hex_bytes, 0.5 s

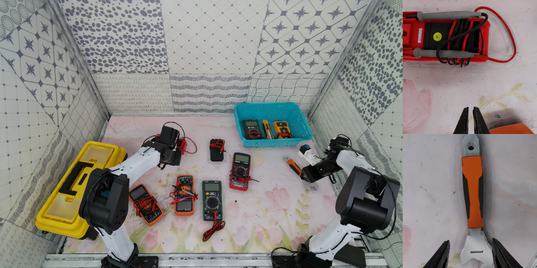R 474 837 447, -15 96 24, 91 4 41, 51. L -124 805 512, 7 88 46, 98 1 -17, 9. Camera 889, 0 78 63, 100 -1 0

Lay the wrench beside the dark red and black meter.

7EB80086E7F77FB80571E7FB8008047FF7F7800EA7
